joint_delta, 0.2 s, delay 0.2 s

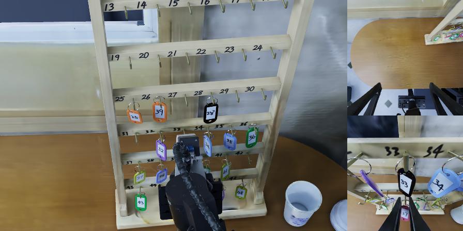R joints 31 101 64 13 23 10, 470 -21 199, 92 10 -37, 11 -99 0, 17. L joints 14 77 99 -84 6 12, 272 278 321, 48 1 -88, 1 -100 -1, 93. Camera -4 4 949, 62 -1 -78, 0 -100 1

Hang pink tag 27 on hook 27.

R500485501497494499496
